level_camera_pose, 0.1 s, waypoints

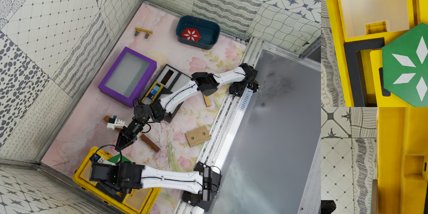R -182 1004 139, -60 0 -80, -1 100 0, 29. L -182 919 11, -36 93 -6, 57 27 77, 0. Camera 1189, 0 95 31, 100 0 0
R455751285440500420499600500029 L455730253464593494557527577000

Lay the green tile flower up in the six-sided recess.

R461751276445500417500600500028 L455730253463593494557527577000
